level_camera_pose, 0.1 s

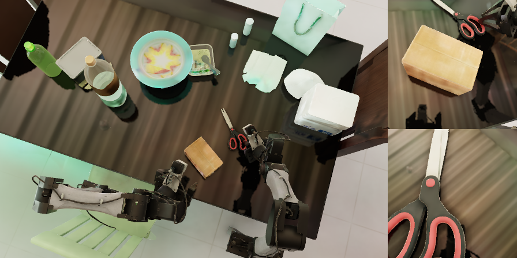R 221 1218 236, -33 74 58, 87 0 49, 22. L -36 1032 71, 48 70 53, 84 -21 -49, 91. Camera 1249, 0 97 23, 100 0 0
R555805309467574558587500549022 L491758268548570553584479451091

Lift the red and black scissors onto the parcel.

R554805314467574559586499551020 L491758268548570553584479451092
